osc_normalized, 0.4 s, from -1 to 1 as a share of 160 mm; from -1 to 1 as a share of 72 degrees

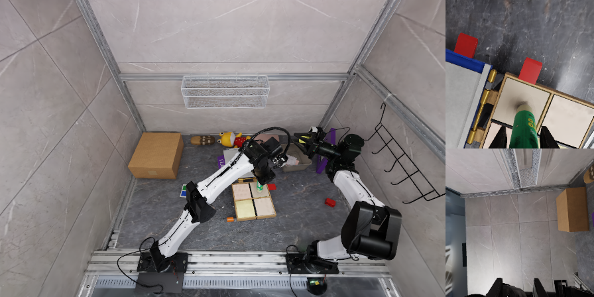R 388 -238 355, 48 88 4, -7 9 -99, 27. L 288 -121 207, 15 -31 -94, -89 -45 1, 29. Camera -122 54 892, 65 1 -76, 1 -100 0

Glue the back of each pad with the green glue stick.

[0.000, 0.000, 0.000, 0.000, 0.000, 0.000, 1.00, -0.003, 0.000, 0.010, -0.002, -0.002, 0.000, 1.00]
